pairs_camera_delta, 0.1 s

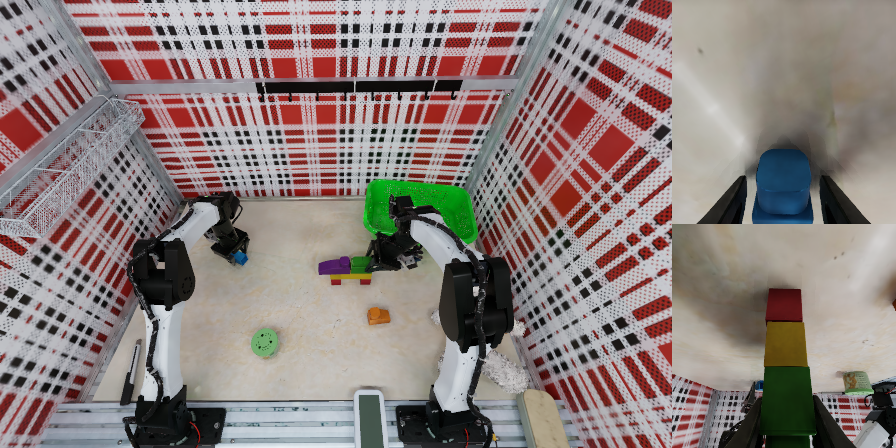R 98 117 808, -54 53 66, 1 78 -62, 32. L -336 110 937, 2 66 75, 47 -67 57, 50. Camera 805, -1 -64 -77

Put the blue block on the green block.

R: position x=+0 y=+0 z=+0 grip=-32 | L: position x=-2 y=-1 z=-2 rotation rx=+0.4 ry=+0.3 rz=+0.3 grip=-9
